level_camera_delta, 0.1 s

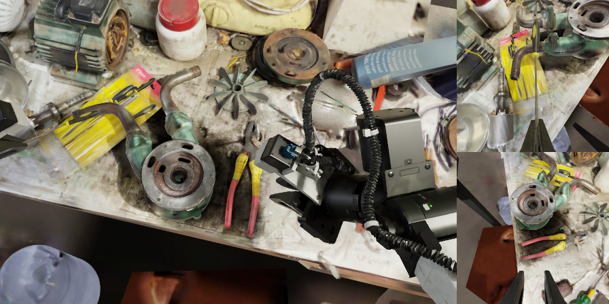R 72 623 196, -65 70 30, 41 -1 91, 21. L -313 661 278, 57 72 40, 43 16 -89, 2. Camera 806, 0 93 38, 100 0 0

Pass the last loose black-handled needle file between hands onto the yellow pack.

R500502494497499501501 L480543492478472505498
